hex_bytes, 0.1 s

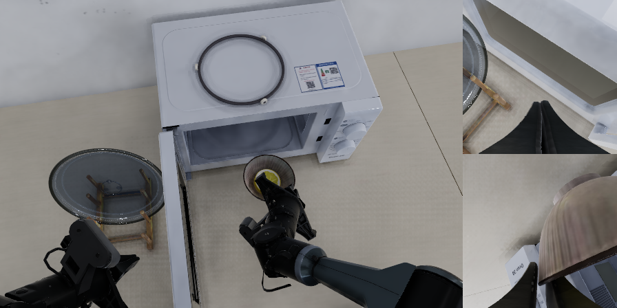R 127 776 268, 27 68 68, -66 -39 64, 6. L -174 657 100, 45 79 42, 68 0 -73, 0. Camera 886, 0 91 42, 100 0 0

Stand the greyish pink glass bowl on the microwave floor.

80E91586C7E281E7E4FFF82280583F7DE7FD838FFF
